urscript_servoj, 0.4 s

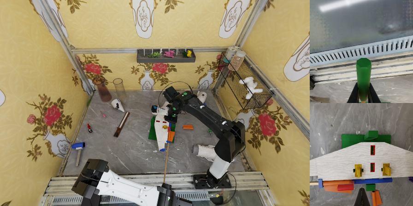R joints 35 101 96 -70 -9 -44, 303 -61 198, 14 28 -95, 98 -19 8, 0. L joints -106 103 79 -66 -7 85, -71 -18 102, 14 -4 -99, 20 98 -1, 13. Camera -109 17 849, 64 -1 -77, -2 -100 0
servoj([0.6120, 1.7707, 1.6838, -1.2146, -0.1558, -0.7623]) # right
rq_move(255) # right
servoj([-1.8540, 1.8055, 1.3808, -1.1538, -0.1234, 1.4908]) # left
rq_move(219) # left

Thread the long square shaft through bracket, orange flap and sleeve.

servoj([0.6291, 1.8320, 1.6029, -1.0973, -0.0771, -0.7383]) # right
rq_move(255) # left
